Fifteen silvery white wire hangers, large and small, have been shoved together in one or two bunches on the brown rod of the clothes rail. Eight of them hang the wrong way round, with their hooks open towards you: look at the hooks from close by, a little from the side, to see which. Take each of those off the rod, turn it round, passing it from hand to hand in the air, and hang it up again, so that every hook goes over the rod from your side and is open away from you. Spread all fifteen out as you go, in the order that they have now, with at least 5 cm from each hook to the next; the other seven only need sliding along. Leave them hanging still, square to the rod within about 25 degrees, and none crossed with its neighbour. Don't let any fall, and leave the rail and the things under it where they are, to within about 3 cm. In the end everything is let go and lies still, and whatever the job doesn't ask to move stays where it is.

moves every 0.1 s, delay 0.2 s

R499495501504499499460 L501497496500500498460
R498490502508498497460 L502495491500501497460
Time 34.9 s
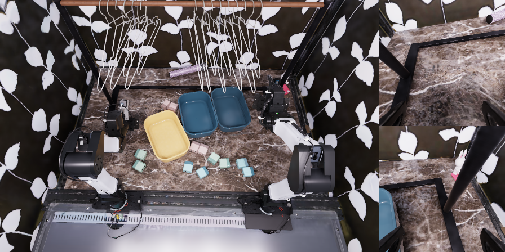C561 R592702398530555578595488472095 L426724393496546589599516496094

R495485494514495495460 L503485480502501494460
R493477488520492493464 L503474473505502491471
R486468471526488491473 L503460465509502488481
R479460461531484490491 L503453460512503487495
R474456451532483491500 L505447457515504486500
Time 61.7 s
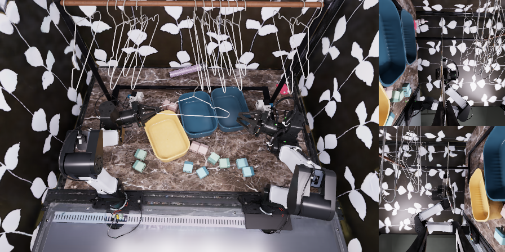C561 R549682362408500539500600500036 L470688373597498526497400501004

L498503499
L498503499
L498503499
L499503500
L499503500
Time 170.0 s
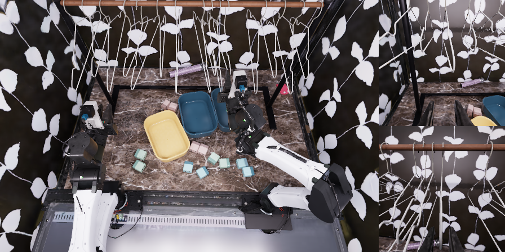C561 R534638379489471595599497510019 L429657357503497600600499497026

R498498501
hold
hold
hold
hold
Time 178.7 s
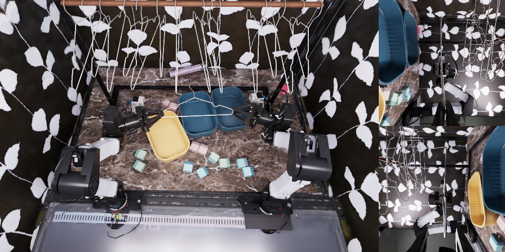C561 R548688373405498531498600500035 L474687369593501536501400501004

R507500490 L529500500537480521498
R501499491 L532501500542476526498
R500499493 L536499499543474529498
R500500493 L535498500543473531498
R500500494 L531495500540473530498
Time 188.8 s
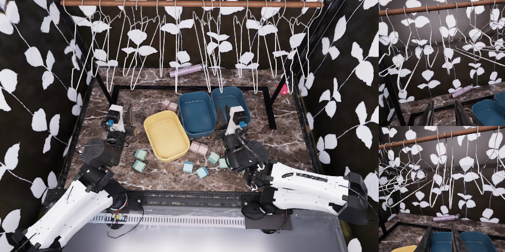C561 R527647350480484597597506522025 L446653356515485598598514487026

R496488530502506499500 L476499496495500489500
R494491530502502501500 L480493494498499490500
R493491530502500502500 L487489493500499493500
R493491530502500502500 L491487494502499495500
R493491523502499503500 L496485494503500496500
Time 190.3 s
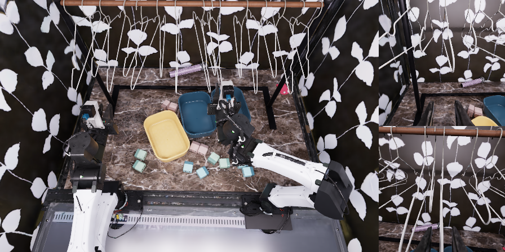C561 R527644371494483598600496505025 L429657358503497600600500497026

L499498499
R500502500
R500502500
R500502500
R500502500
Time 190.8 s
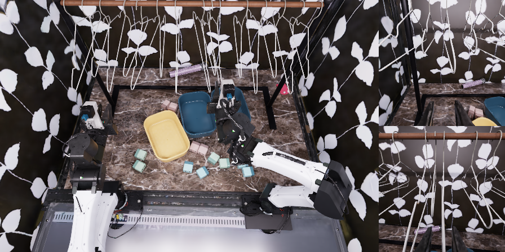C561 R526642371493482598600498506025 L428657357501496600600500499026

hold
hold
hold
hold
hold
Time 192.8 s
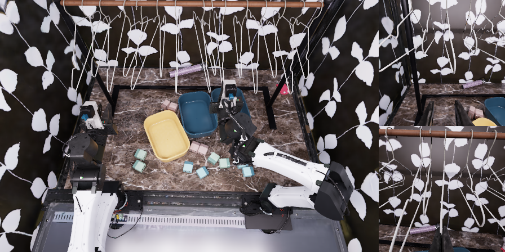C561 R529643371496482598600496503003 L428656357501496600600500499026

R506501499
R506501499
R506501499
R505501499
R504500499
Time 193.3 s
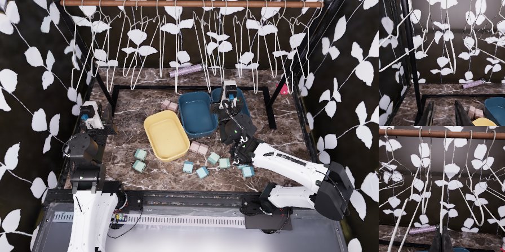C561 R530643371496481598600496503003 L428656357501496600600500499026

R503500499
R502500500
hold
hold
hold
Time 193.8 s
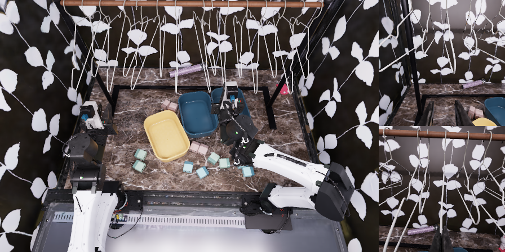C561 R531643371498480598600496502003 L428656357501496600600500499026

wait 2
R498497500
R496494501501500501497
R498495500
R500494500
R500496500
R500498499
R500498499
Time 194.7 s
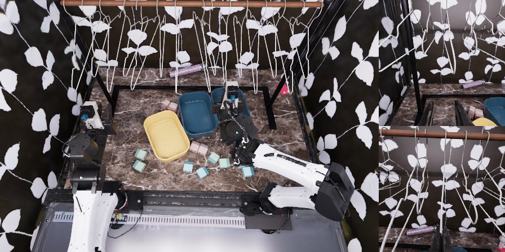C561 R531643371499480598600497501003 L428656357501496600600500499026

R500498499
R500498499
R499498499
R499498500
R499498500
hold
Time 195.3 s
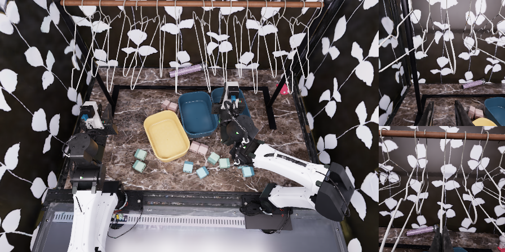C561 R531643371499480598600497501003 L428656357501496600600500499026

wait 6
R499498500
R500496500
R498496500
R496496500
R497498500
R498499500
hold
R498499500
R498499500
hold
hold
hold
hold
R498498500
R497497499500499501497
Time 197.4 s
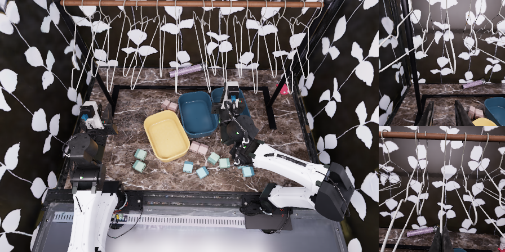C561 R531643371498479598600497501003 L428656357501496600600500499026

R498499499
R500502499499500500497
R500503499
R500503499
R500503500
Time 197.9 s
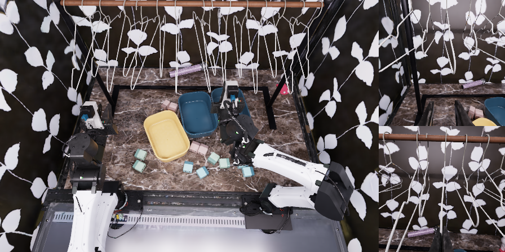C561 R530642371498479598600497501003 L428656357501496600600500499026

R500503500
R500503500
R500503500
R500503500
R500503500
R500502500
hold
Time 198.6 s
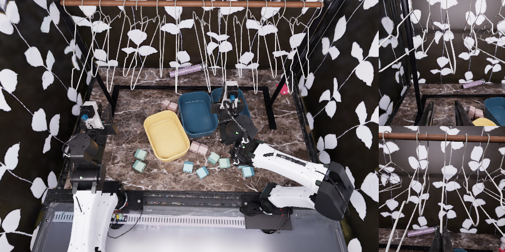C561 R530642370498480598600497501003 L428656357501496600600500499026

hold
hold
hold
hold
R501500500500500500523
R501501500500500500523
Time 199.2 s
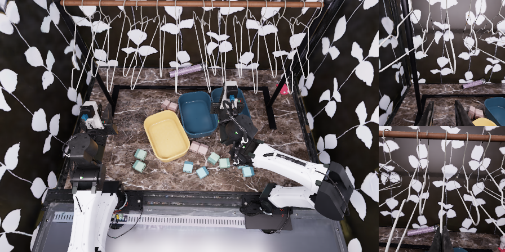C561 R530643371498480598600497501003 L428656357501496600600500499026

R503501495500501500517
R504501490499501499500
R506502476
R508505466498500498500
R503508464497498497500
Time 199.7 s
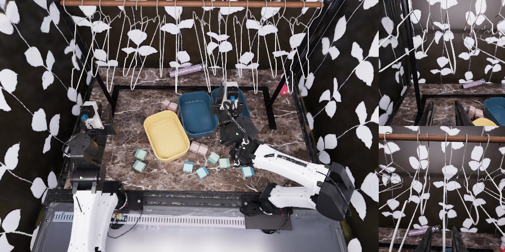C561 R530642368498480598600498502025 L428656357501496600600500499026

R498508468497497497500
R486509477497495496500
R476512483496494495500
R471510495497494494500
R467507505498494495500
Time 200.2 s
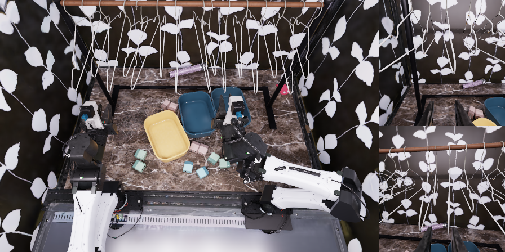C561 R528640354490480597599503511025 L428656357501496600600500499026

R471503517500497496500
R475500523501497498500
R484500528501499499500
R490498531
R492497531501500500500
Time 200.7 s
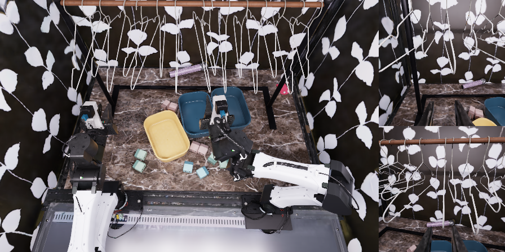C561 R518643358485483597599498515025 L428656357501496600600500499026

R492499531
R492502525500500498500
R495503520
R495502512
R496501507
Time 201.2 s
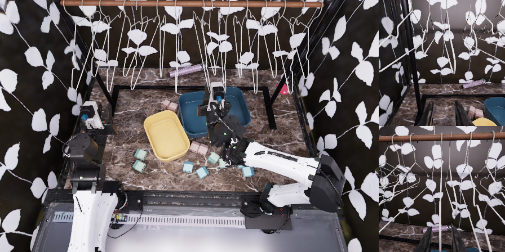C561 R517642369489482598599499511025 L428656357501496600600500499026

R495501504
R495502504
R496502504
R496502504
R497502504
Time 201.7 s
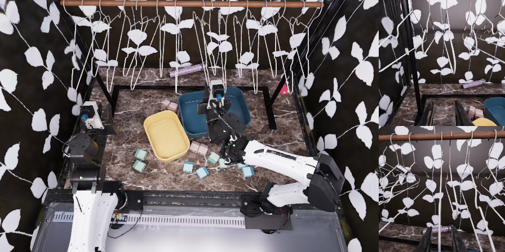C561 R517642370488481598599499512025 L428656357501496600600500499026

R498502503
R499501501
R499500500
hold
hold
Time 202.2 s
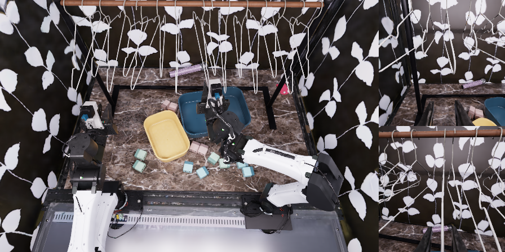C561 R516643371487482598599497513025 L428656357501496600600500499026

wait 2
R501500500500501500475
R501500500500501500475
R501501500500502500491
R502501500
R503497500
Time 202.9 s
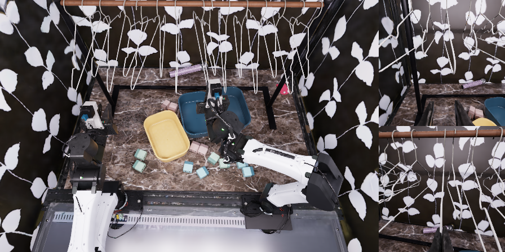C561 R516643371487482598599497513003 L428656357501496600600500499026

R504493500500504500500
R500489500501507501497
R495486499502509502497
R483491497503510502497
R477495496503511502497
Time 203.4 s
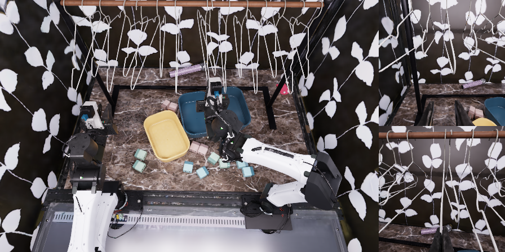C561 R516641372491482598600498508003 L428656357501496600600500499026

R476497496503510501497
R479497496503508501497
R488494497503506502497
R492495497502504502497
R497498497501502501497
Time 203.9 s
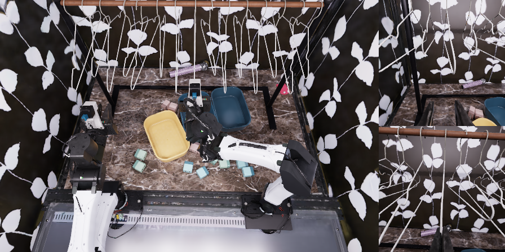C561 R504643372500481598600496499003 L428656357501496600600500499026

R499503497501500499497
R500503497
R499503497
R499504498
R498504498
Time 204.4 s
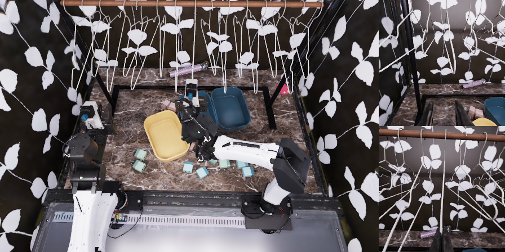C561 R503643372503480598600497497003 L428656357501496600600500499026

R498505498
R498505498
R498505498
R498504498
R498501498
hold
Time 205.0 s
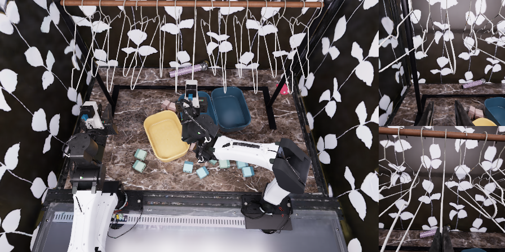C561 R503644372503480598600496496003 L428656357501496600600500499026

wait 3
R499498500500500501497
R499495500
R497495501
R495495501
R495497501
R497498501
R498498501
R499498501
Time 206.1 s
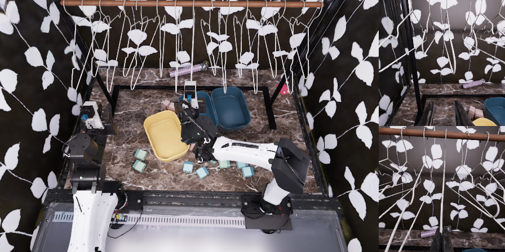C561 R502644372502480598600496497003 L428656357501496600600500499026

R499498501
R499498501
R499498501
R499498501
R499498501
R499498501
R500498500
R501498500
R502498500
R502498500
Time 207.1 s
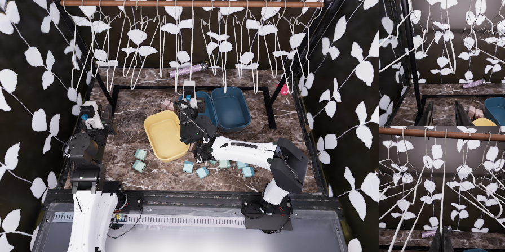C561 R501644372502480598600496497003 L428656357501496600600500499026

R502499500
hold
hold
hold
hold
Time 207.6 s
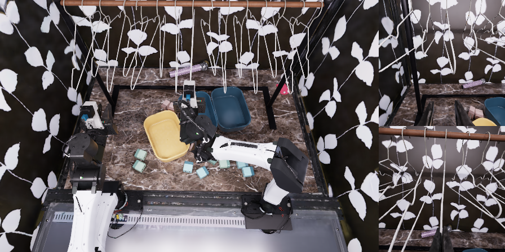C561 R501644372502480598600496497003 L428656357501496600600500499026

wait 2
R501499500500500500518
R501499500500500500518
R502499495499500500513
R503499490
R503500476498500500500
R504500465497499500500
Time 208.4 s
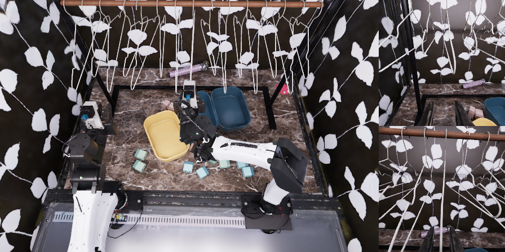C561 R501644371502480598600496497020 L428656357501496600600500499026

R507500462498497499500
R510500465498496499500
R520498471501493499500
R526497473502490499500
R536494480505488499500
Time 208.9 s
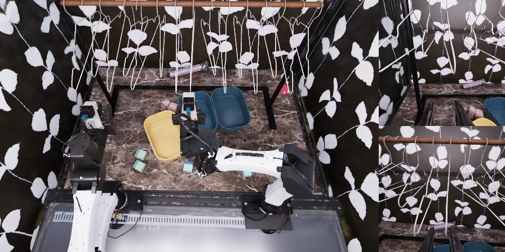C561 R500642358496482598600498504020 L428656357501496600600500499026

R538489485508486500500
R536491496509487500500
R532495506509489499500
R523501517507493498500
R514505522505495497500
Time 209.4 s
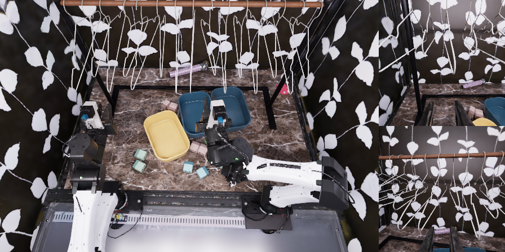C561 R517636351486473595599501515020 L428656357501496600600500499026

R502508526502497496500
R495511528500498496500
R489511529499498497500
R486509531499498497500
R488504531500498499500
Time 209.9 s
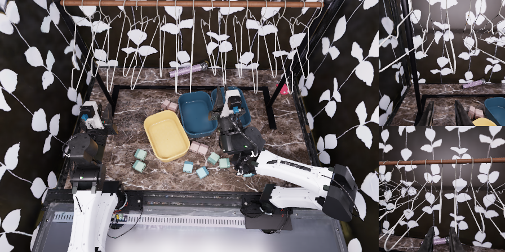C561 R525635361487468594599500514020 L428656357501496600600500499026

R491502531500499500500
R492501530
R492502530500499500500
R494502524499499499500
R495504519499500499500
